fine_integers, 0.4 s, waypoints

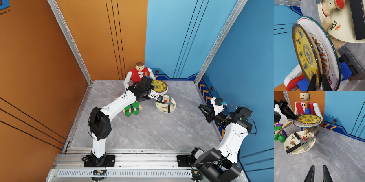R 250 -337 287, 79 56 -24, 57 -82 0, 14. L 417 -53 247, 59 -49 -64, -50 41 -77, 11. Camera -123 55 885, 64 1 -77, 0 -100 -1
25036,-33742,28654,-21195,-6661,-16528,1426,41676,-5296,24725,-10925,23149,-10805,1090

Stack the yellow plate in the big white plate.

25041,-33738,28636,-21199,-6666,-16524,1409,38638,-2747,26998,-11054,23422,-10414,1004
